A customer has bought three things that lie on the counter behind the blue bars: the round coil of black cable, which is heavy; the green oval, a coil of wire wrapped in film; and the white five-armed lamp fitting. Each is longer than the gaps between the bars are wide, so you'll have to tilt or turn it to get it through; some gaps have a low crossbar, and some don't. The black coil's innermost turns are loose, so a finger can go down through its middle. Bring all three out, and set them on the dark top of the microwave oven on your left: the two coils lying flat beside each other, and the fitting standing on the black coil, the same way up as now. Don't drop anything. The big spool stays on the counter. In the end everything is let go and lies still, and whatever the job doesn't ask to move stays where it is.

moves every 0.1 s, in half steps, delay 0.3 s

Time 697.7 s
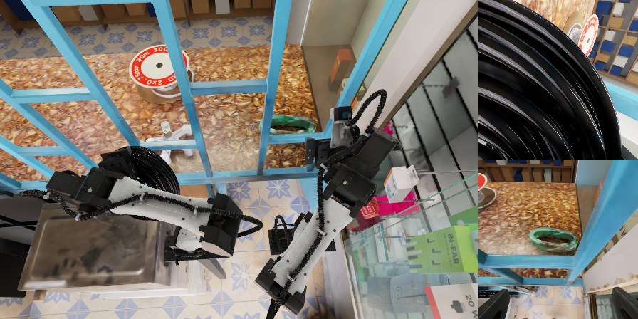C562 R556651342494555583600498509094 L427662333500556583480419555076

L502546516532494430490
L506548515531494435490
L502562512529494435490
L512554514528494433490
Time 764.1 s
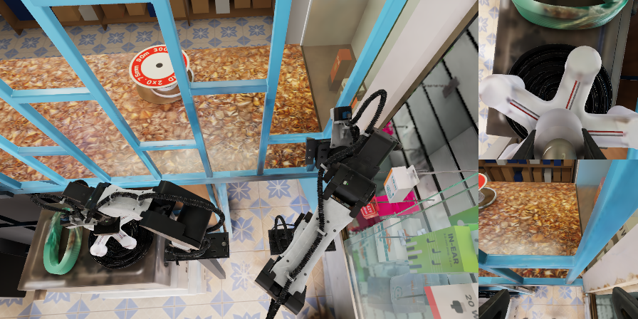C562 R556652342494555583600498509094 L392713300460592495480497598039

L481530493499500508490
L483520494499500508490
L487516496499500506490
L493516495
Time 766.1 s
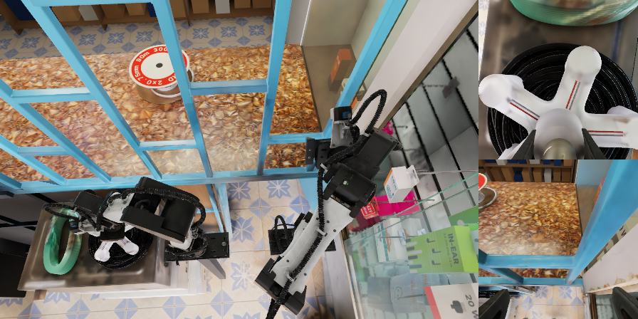C562 R556652342494555583600498509094 L391725299458591493481499598039

L506504499
L506502499
L506502499
L506502499
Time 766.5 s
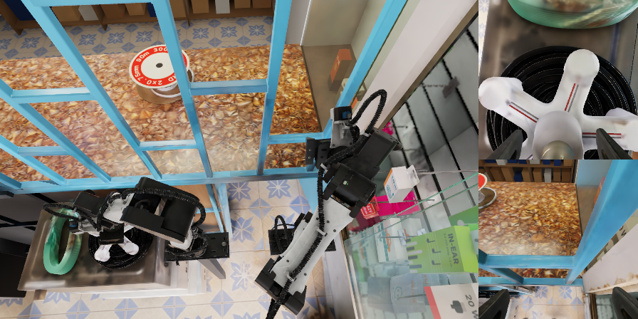C562 R556652342494555583600498509094 L390725299457590493481498598070

L506492499
L506480499
L506456499
L504428501
L502390502
L507370503
L520368501
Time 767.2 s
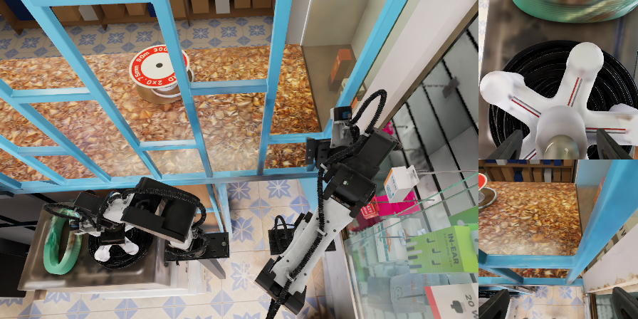C562 R556652342494555583600498509094 L392725298459591493481499598070

L534376497499498494500
L542402496499498490500
L542420496497498490500
L538452496497498492500
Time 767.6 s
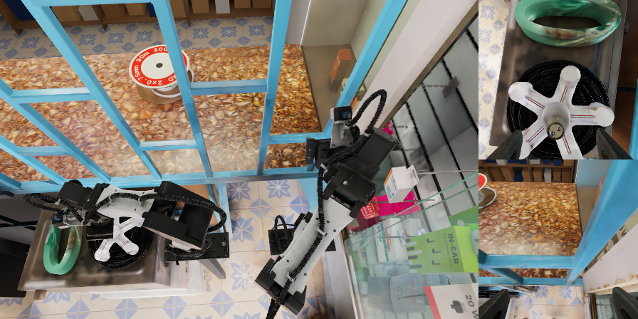C562 R556652342494555583600498509094 L389706299455589494481497598070

L528470498499498494500
L520478497
L512476498
L506474499
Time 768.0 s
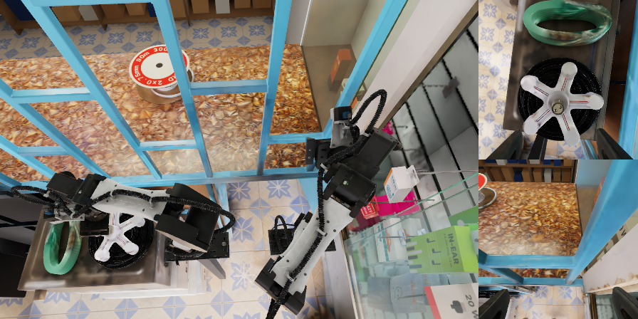C562 R556652342494555583600498509094 L393696299459591493482499598070

L504472501
L502476502
L502484502
L502494500
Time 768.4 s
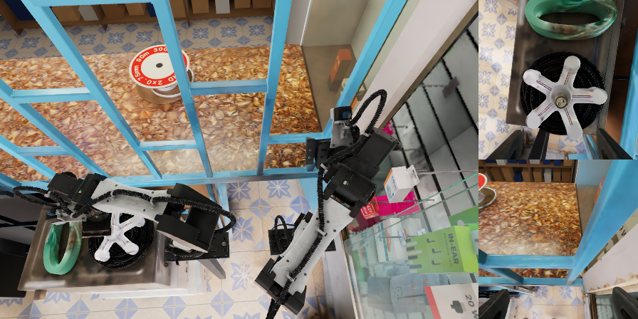C562 R556652342494555583600498509094 L394696298460591493481499598070

hold
hold
hold
hold
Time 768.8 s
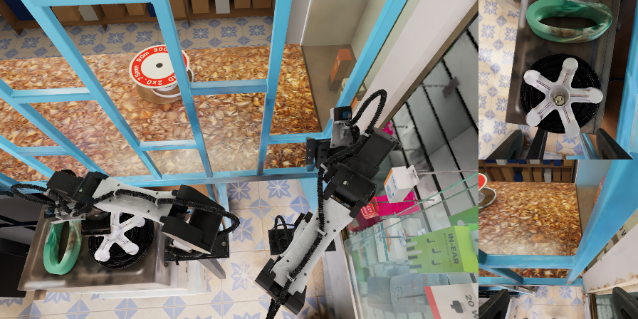C562 R556652342494555583600498509094 L395693299459591493480498598070

hold
hold
hold
hold
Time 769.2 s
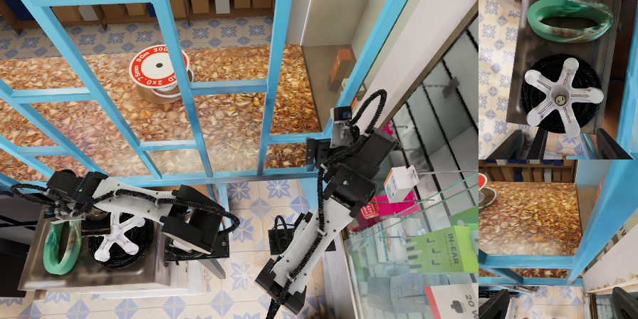C562 R556652342494555583600498509094 L394693299459591493480498598070

hold
hold
hold
hold
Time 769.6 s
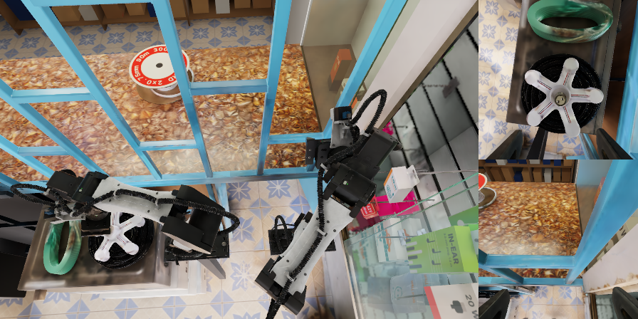C562 R556652342494555583600498509094 L394693299459591493480498598070

hold
hold
hold
hold
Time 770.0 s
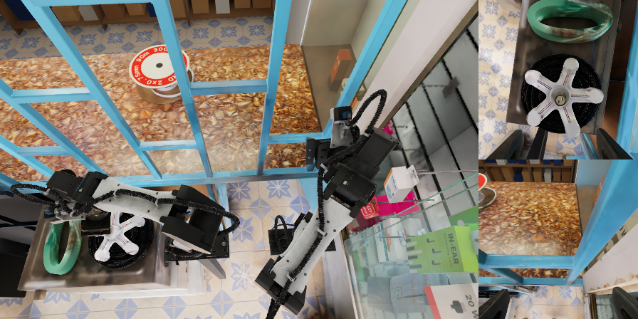C562 R556652342494555583600498509094 L394693299459591493480498598070

done
